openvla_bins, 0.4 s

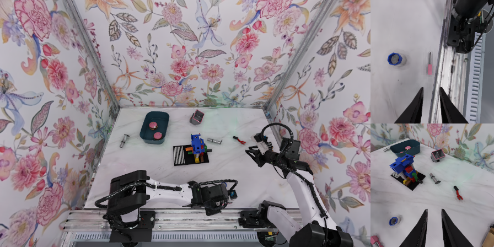R 321 135 790, -52 -14 84, 78 -48 40, 25. L 152 378 749, 51 48 71, 16 76 -63, 31. Camera 882, 1 -63 -77

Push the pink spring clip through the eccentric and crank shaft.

128 128 128 128 128 128 69 137 135 143 128 129 130 82
